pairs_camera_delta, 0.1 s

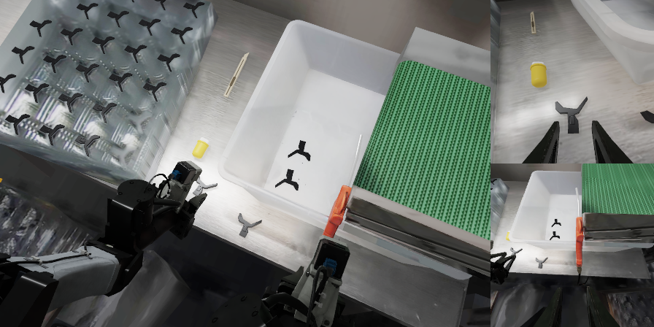R 87 152 514, 29 -39 87, 93 34 -16, 29. L -101 58 792, 52 -38 77, 79 56 -25, 39. Camera 781, 0 -39 -92

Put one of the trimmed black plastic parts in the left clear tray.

R: position x=+0 y=+0 z=+0 rotation rx=+0.0 ry=-0.1 rz=+0.0 grip=+1 | L: position x=-3 y=+2 z=+8 rotation rx=+0.1 ry=+0.3 rz=+0.1 grip=+1
